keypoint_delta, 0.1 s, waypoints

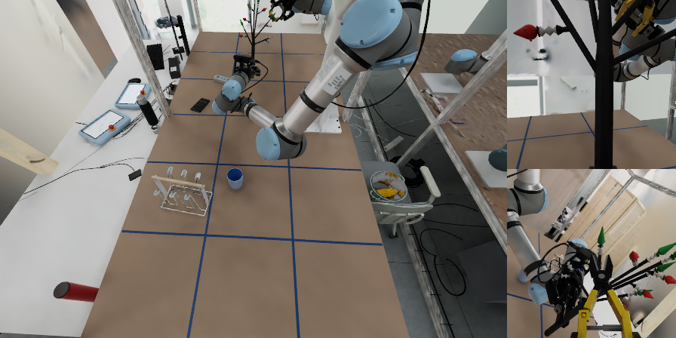R 104 466 1247, -59 28 -76, -70 -64 31, 50. L -8 638 1091, 30 17 94, 95 0 -30, 16. Camera 1006, 0 82 57, 100 0 0

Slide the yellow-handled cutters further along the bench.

R495496489497495500504500497 L500499500484502505514502495
